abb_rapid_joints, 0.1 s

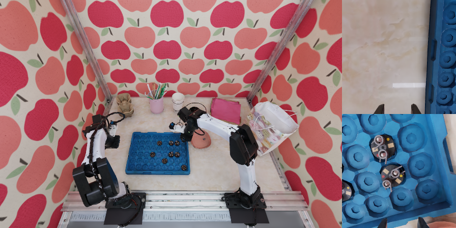R joints 40 120 98 -58 -8 -29, 327 -5 69, 3 21 -98, 94 -34 -4, 28. L joints 23 80 59 -58 6 22, 258 395 113, 24 0 -97, -2 -100 0, 26. Camera -128 80 875, 63 0 -78, 0 -100 0
T_ROB_R: MoveAbsJ [39.7,119.8,97.6,-58.2,-8.1,-29.4], vmax, fine, tool0;
T_ROB_R: g_MoveTo 28.0;
T_ROB_L: MoveAbsJ [22.6,79.5,59.5,-57.8,6.0,22.4], vmax, fine, tool0;
T_ROB_L: g_MoveTo 26.0;

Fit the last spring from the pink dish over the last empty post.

T_ROB_R: MoveAbsJ [35.0,122.3,103.1,-70.1,-3.7,-23.8], vmax, fine, tool0;
T_ROB_R: g_MoveTo 27.9;
T_ROB_L: g_MoveTo 26.2;
